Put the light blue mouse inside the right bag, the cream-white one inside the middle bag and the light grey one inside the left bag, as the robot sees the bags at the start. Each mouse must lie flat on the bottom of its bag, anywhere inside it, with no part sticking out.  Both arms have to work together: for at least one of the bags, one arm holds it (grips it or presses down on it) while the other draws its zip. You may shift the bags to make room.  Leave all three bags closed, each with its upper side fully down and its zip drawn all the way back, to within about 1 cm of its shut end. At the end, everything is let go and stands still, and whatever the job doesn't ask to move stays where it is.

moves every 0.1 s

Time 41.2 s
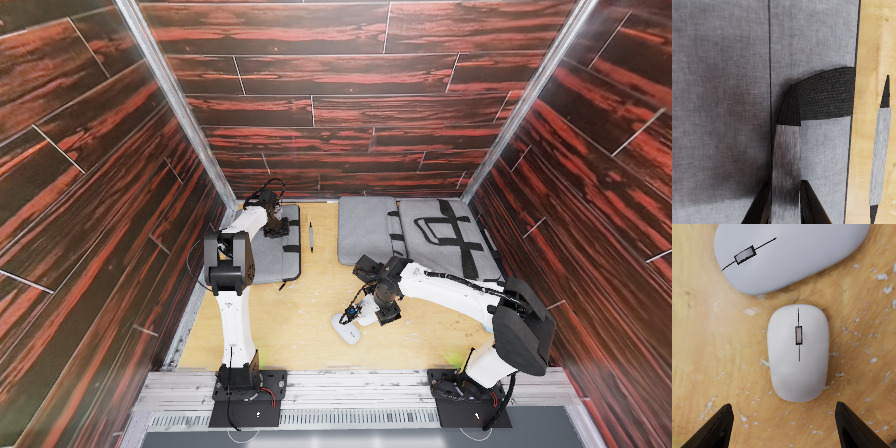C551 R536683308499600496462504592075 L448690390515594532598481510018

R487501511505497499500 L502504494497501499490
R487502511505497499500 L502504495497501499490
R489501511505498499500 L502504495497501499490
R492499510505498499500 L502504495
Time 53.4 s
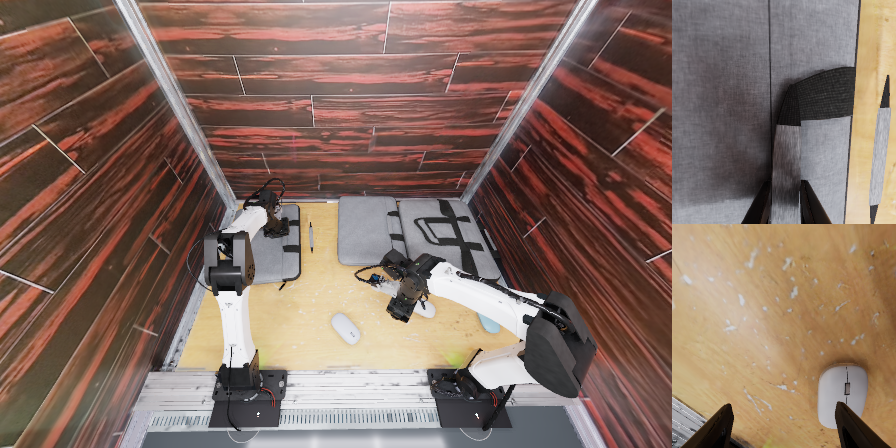C551 R551680310500600498555502584075 L448690390515594532598481510018

R457494492502514501500 L502504496
R457494493502514501500 L502504496
R456494493501513501500 L502503497
R456494494501513501500 L502503497
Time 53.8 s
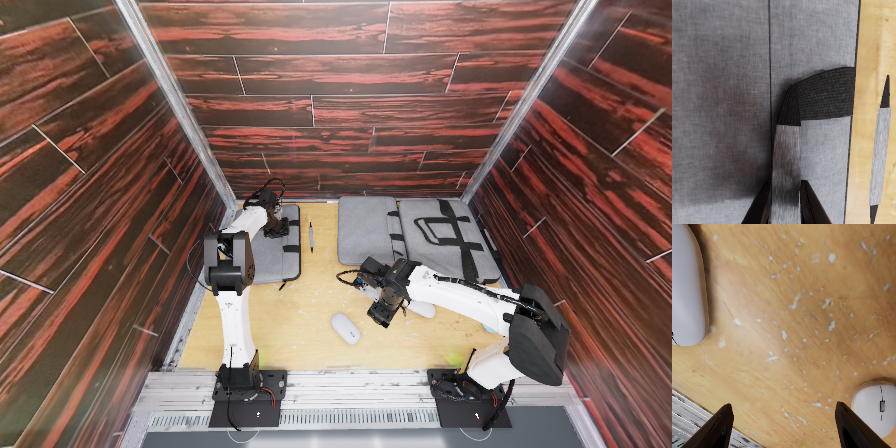C551 R539680307500600498560502580075 L448690390515594532598481510018

R457494493501513501500 L502504496
R457495491501513501500 L502503497
R457495491501512501500 L502503496
R460495492501512501500 L502503497
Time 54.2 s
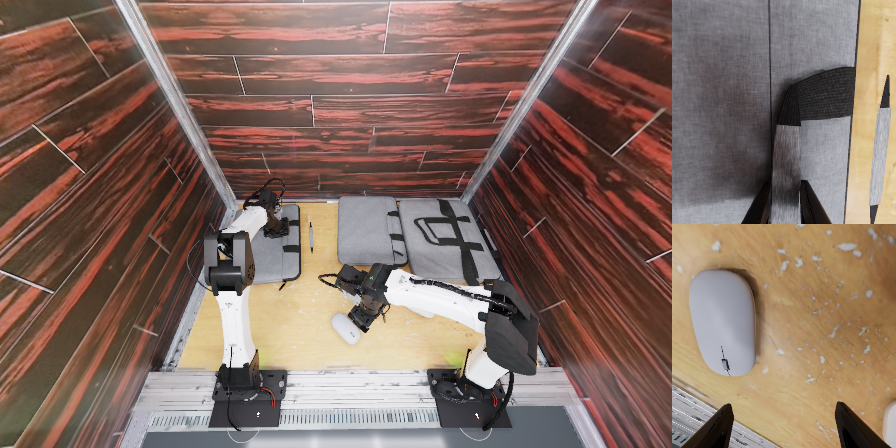C551 R524680303500600498567502574075 L448690390515594532598481510018

R471495495501510501500 L502504497
R477499496501508500500 L502503497
R481502497501507500500 L502503496
R480503497501505500500 L502504496
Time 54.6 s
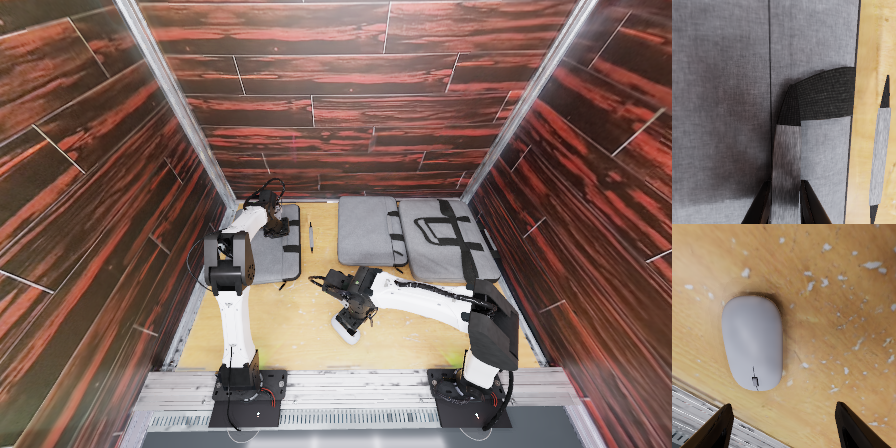C551 R517681301500600497571502570075 L448690390515594532598481510018

R481503497502504501500 L502503497
R482500499502504502500 L502503497
R483499501502503502500 L502503497
R483499502503503502500 L502503497
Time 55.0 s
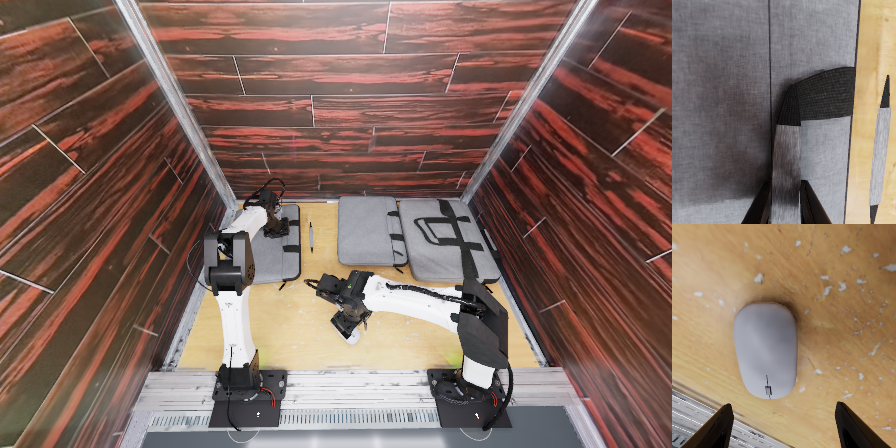C551 R514683300501600497572502569075 L448690390515594532598481510018

R483500501502503502500 L502503497
R484500500502502502500 L502504496
R485499501503502502500 L502503497
R487498502503502502500 L502503497
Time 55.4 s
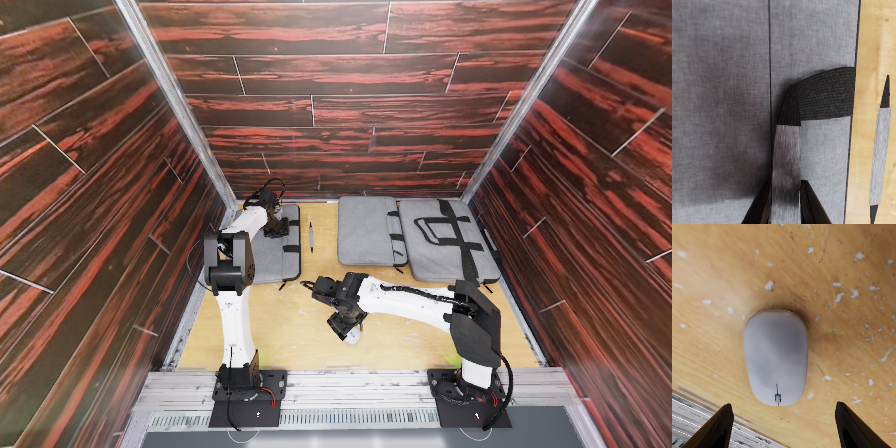C551 R512684299501600497573501569075 L448690390515594532598481510018

R490497503503502502500 L502503497
R491496504503502502500 L502503497
R492496504503502502500 L502503497
R492496504503502502500 L502503497
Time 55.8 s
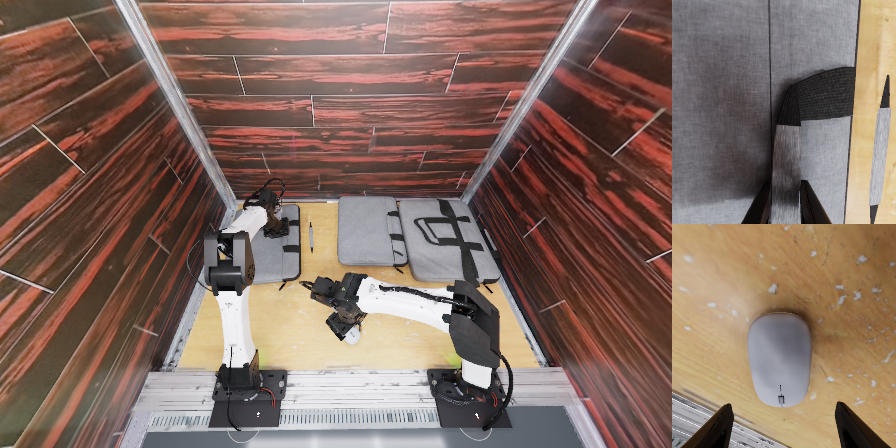C551 R510684299500600497573502568075 L448690390515594532598481510018

R493497503502501502500 L502503496
R496499502 L502503497
R498500502 L502504497
L502504496
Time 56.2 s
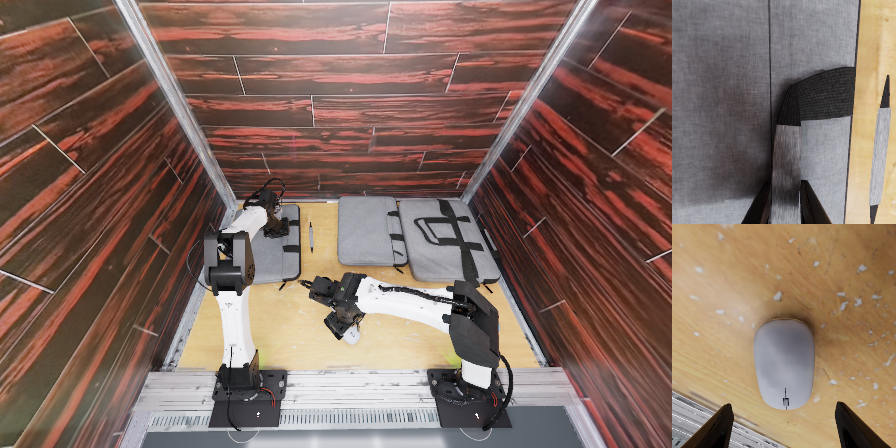C551 R509683299499600498574502568075 L448690390515594532598481510018

L502503496
L502503497
L502504496
L502504497
R500510500500498500500 L502504496
R500519500500497500500 L502503497
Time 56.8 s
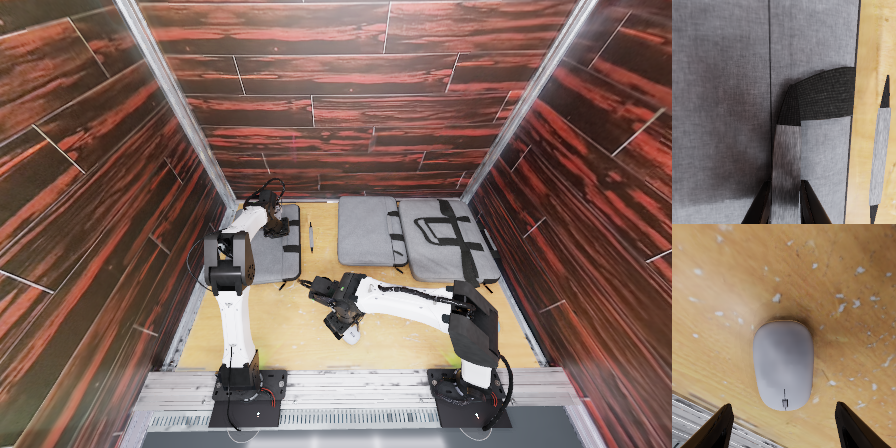C551 R509683300499600499574502568075 L448690390515594532598481510018

R501523500500496499500 L502504497
R504526499499496499500 L502503496
R503523499500497499500 L502504496
R503519499 L502503497
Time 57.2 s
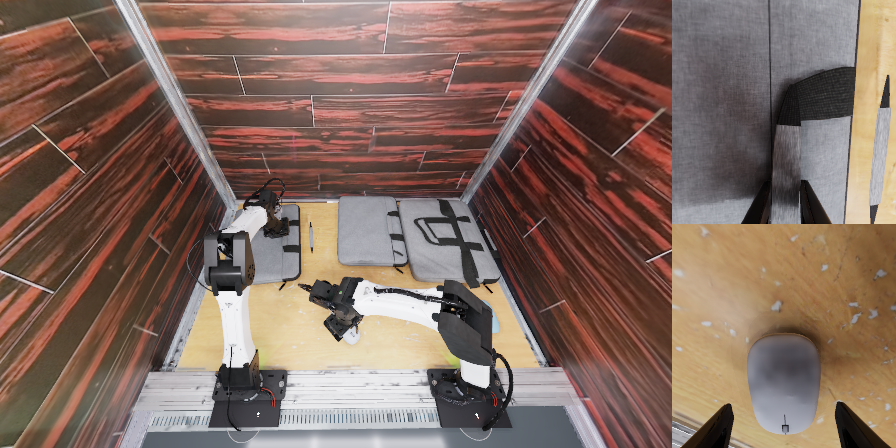C551 R508689300499600499573502568075 L448690390515594532598481510018

R503514499 L502504496
R504513499 L502504496
R504513498 L502503497
R505514498499498498500 L502504496
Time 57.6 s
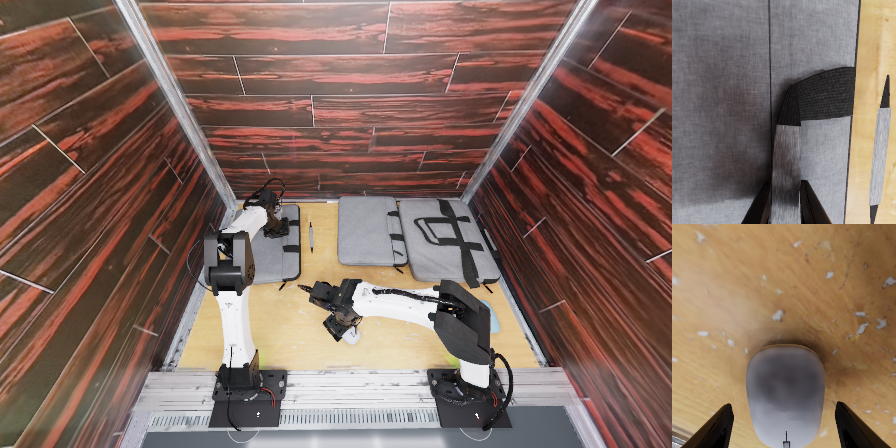C551 R508692300498600500573502568075 L448690390515594532598481510018

R506516497499498498500 L502504496
R506515497499498498500 L502503497
R506512497499498498500 L502504497
R505508498499498498500 L502503496
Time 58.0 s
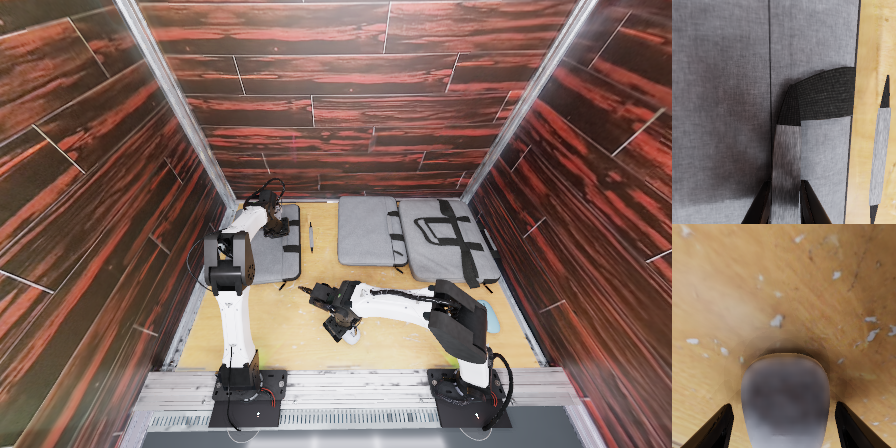C551 R508695300498600500573502568075 L448690390515594532598481510018

R506506497499498498500 L502503497
R507506497499498498500 L502503497
R506506497499498498500 L502503496
R506505497499498498500 L502503497
R506504497 L502504496
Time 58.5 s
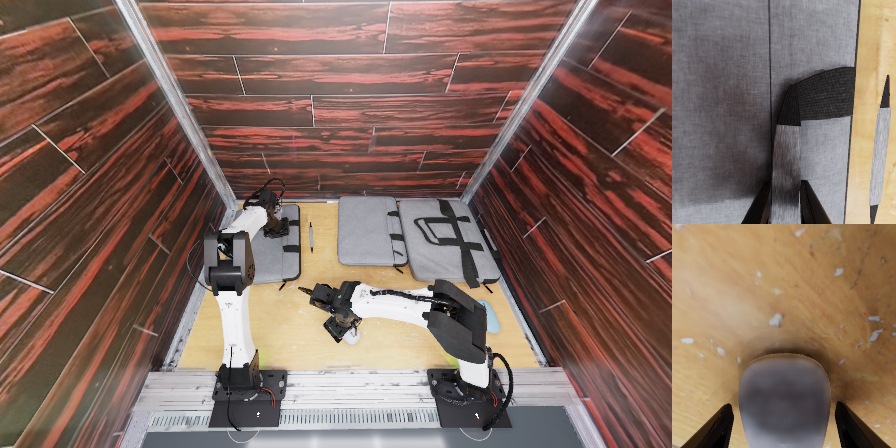C551 R508696300499600499572501569075 L448690390515594532598481510018

R504503498 L502503497
R503502499 L502503497
L502503496
L502503497
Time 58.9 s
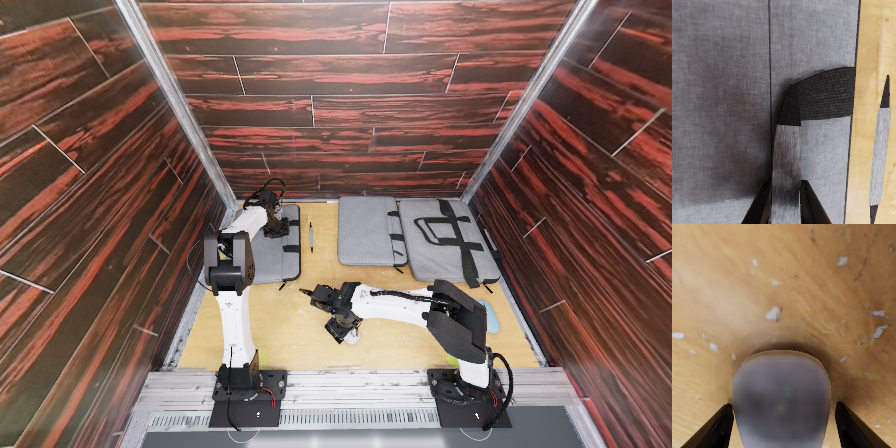C551 R509696300500600499572501570075 L448690390515594532598481510018

L502503497
L502503497
L502504496
R500500500500500500495 L502504496
R500500500500500500495 L502504496
R500500500500500500490 L502504496
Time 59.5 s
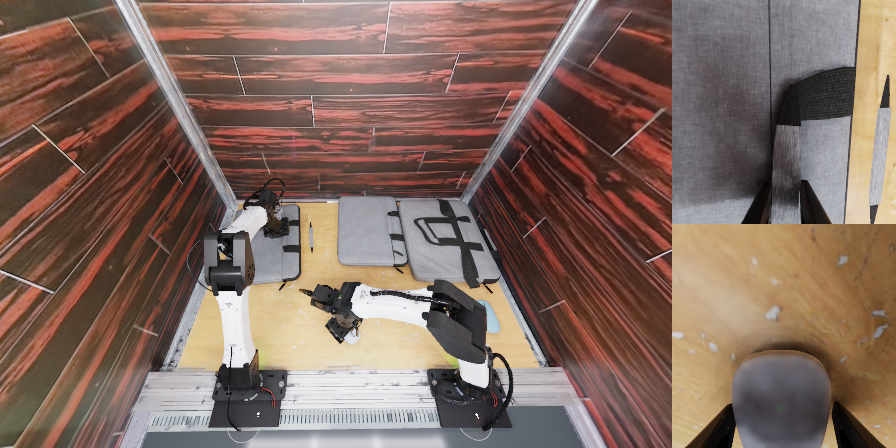C551 R509696299500600499572501570071 L448690390515594532598481510018

R500500500500500500490 L502503497
R500500500500500500490 L502503497
R500500500500500500490 L502504496
R500500500500500501490 L502503496
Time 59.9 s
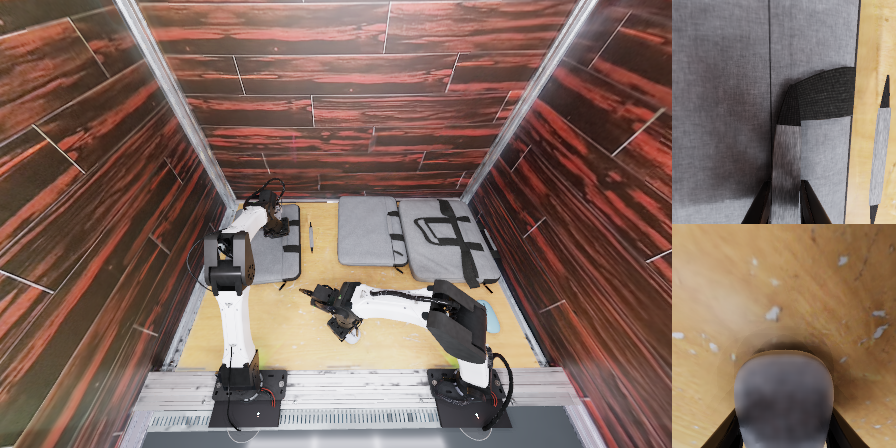C551 R509696300500600499572501570057 L448690390515594532598481510018

R500500500500500500490 L502503497
R500500500500500500495 L502504496
R500500500500500500495 L502503497
R500500500500500500495 L502503497
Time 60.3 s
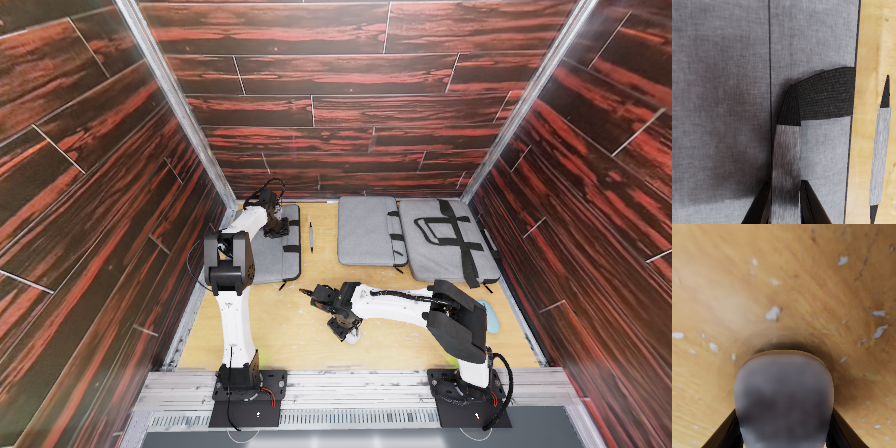C551 R509696300500600499572501570057 L448690390515594532598481510018

R500500500500500500505 L502503497
L502503497
L502503497
L502503496
L502504496
L502503496
L502504497
L502504497
L502503496
L502503497
L502503497
L502503497
R502482500 L502503496
R504464501 L502504496
R508457503500496501500 L502503496
R511452506501492503500 L502503497
R515459507501485504500 L502504496
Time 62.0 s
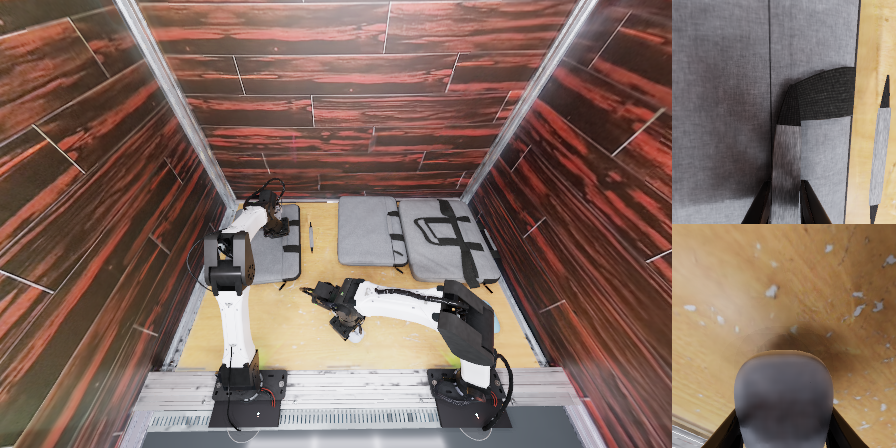C551 R512689299501600498568501574057 L448690390515594532598481510018

R519469508501480503500 L502504496
R522481507501476502500 L502504496
R525488505500474500500 L502504496
R524489506501473501500 L502503497
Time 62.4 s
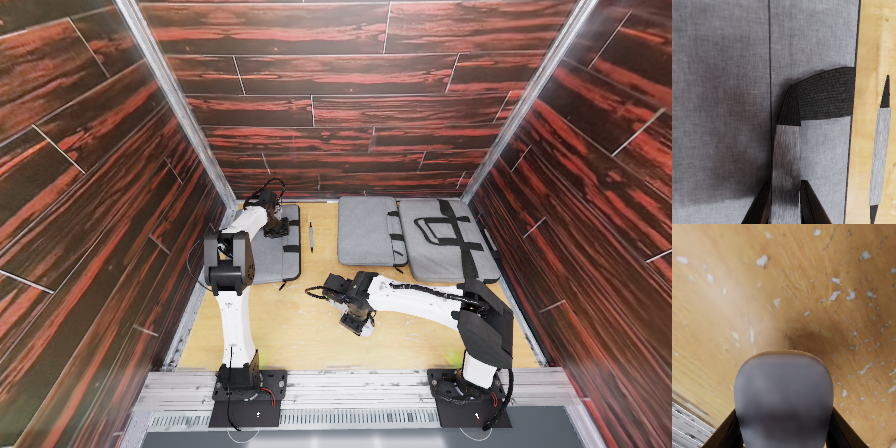C551 R519687301502600498551501586057 L448690390515594532598481510018

R522487508501473502500 L502504497
R521487509502472503500 L502503497
R519488510502472504500 L502503496
R519491509502472504500 L502503496
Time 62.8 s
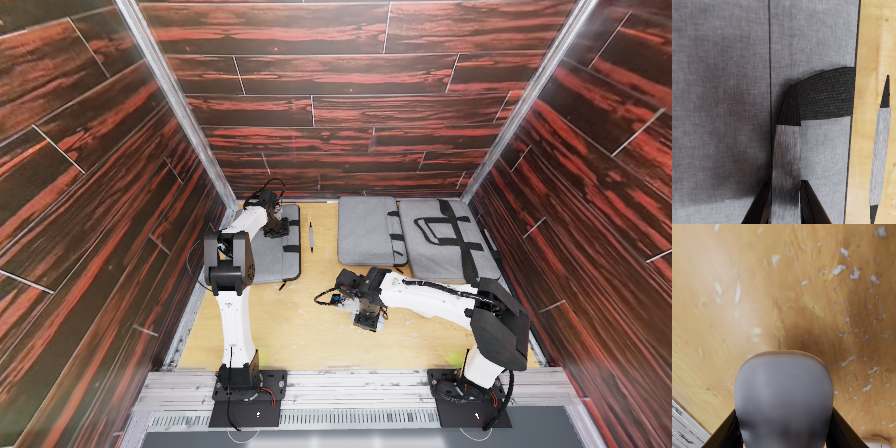C551 R527686303503600497527502596057 L448690390515594532598481510018

R518493509502472504500 L502503496
R516499509502475504500 L502504496
R513504509503479504500 L502503497
R507502508503485504500 L502504496
